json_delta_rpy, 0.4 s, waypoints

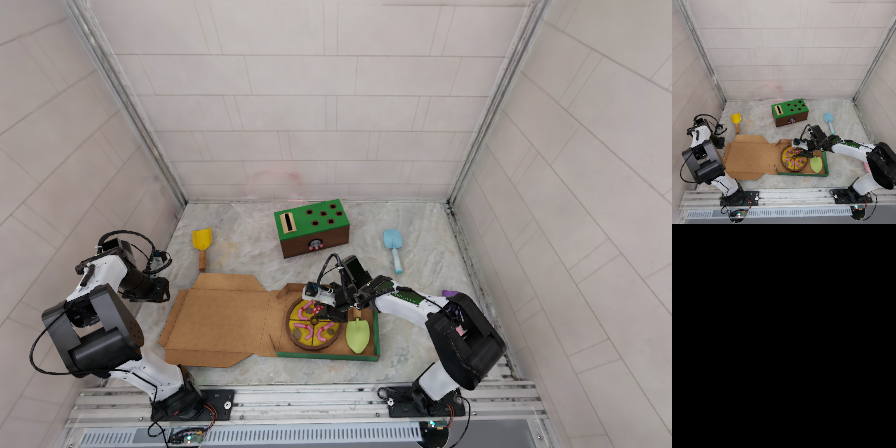R 222 -19 85, -1 73 -68, -100 4 6, 35. L 274 467 79, 14 0 -99, 6 100 1, 42. Camera -122 -58 893, 64 -2 -77, -2 -100 1

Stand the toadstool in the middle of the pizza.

{"right": {"position": {"x": 1.6, "y": 9.2, "z": -23.2}, "rotation": {"roll": 3.9, "pitch": -2.5, "yaw": 3.5}, "grip": 0.35}, "left": {"position": {"x": 0.1, "y": 0.1, "z": -0.1}, "rotation": {"roll": -0.1, "pitch": 0.0, "yaw": 0.0}, "grip": 0.46}}
